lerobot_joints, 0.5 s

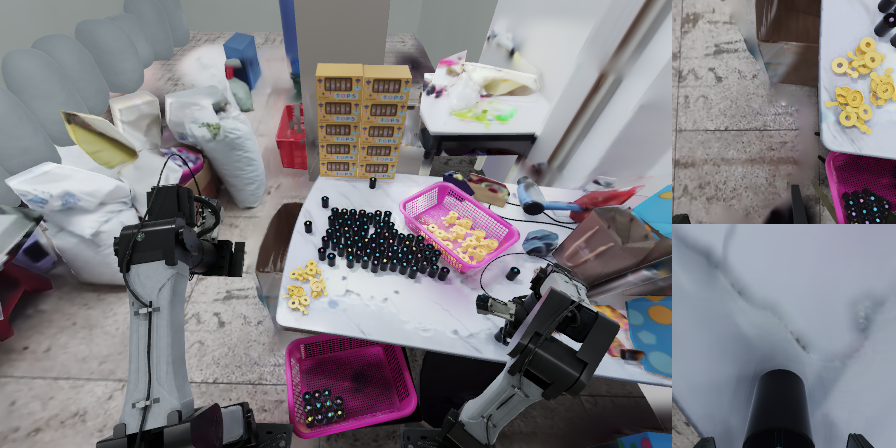R joints -40 108 73 -56 -2 -102, 259 -437 43, 1 3 -100, 89 -46 -1, 63. L joints 14 76 99 -83 7 12, 276 276 318, 50 1 -87, 0 -100 0, 92. Camera -96 19 846, 68 2 -74, 3 -100 0
{"right_j1.pos": -39.7, "right_j2.pos": 107.6, "right_j3.pos": 72.9, "right_j4.pos": -56.1, "right_j5.pos": -1.8, "right_j6.pos": -102.3, "right_grip.pos": 69, "left_j1.pos": 13.9, "left_j2.pos": 76.3, "left_j3.pos": 98.8, "left_j4.pos": -83.2, "left_j5.pos": 6.7, "left_j6.pos": 12.0, "left_grip.pos": 100}

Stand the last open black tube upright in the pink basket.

{"right_j1.pos": -39.5, "right_j2.pos": 107.5, "right_j3.pos": 72.5, "right_j4.pos": -56.0, "right_j5.pos": -1.8, "right_j6.pos": -101.9, "right_grip.pos": 26, "left_j1.pos": 13.9, "left_j2.pos": 76.3, "left_j3.pos": 98.8, "left_j4.pos": -83.2, "left_j5.pos": 6.7, "left_j6.pos": 12.0, "left_grip.pos": 100}
